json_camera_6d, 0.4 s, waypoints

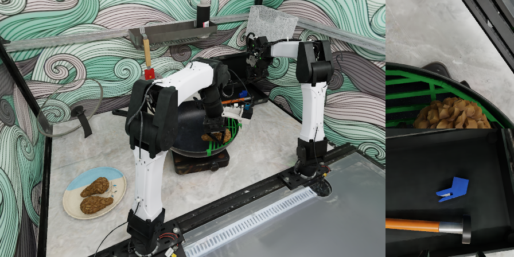R 303 -244 1112, -10 35 93, 97 -16 17, 36. L 98 19 737, 31 77 56, -21 63 -75, 66. Camera 665, -1 -77 -64
{"right": {"position": [0.303, -0.244, 1.112], "rotation": [-0.203, -0.924, 0.324, 0.974, -0.156, 0.167], "gripper": 0.036}, "left": {"position": [0.098, 0.019, 0.737], "rotation": [0.929, -0.111, -0.354, -0.210, 0.630, -0.748], "gripper": 0.066}}

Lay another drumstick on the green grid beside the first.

{"right": {"position": [0.303, -0.245, 1.112], "rotation": [-0.203, -0.924, 0.323, 0.974, -0.156, 0.167], "gripper": 0.037}, "left": {"position": [0.098, 0.016, 0.735], "rotation": [0.928, -0.113, -0.354, -0.208, 0.632, -0.746], "gripper": 0.065}}
